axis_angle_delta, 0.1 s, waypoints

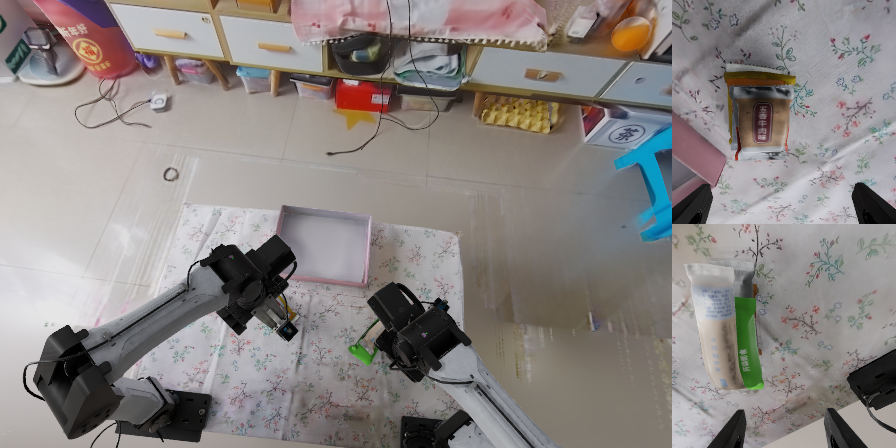R 153 -181 138, 0 0 -100, -61 -79 0, 54. L 223 126 109, -1 2 -100, -80 60 2, 93. Camera 70 -48 920, 41 3 -91, 10 -99 2

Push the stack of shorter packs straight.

right position: 0.0 0.1 0.0; rotation: 0.66 0.15 0.74 0.1; gripper: 5.4
left position: 0.7 -1.8 -0.6; rotation: -0.21 -0.15 -0.97 2.3; gripper: 9.5
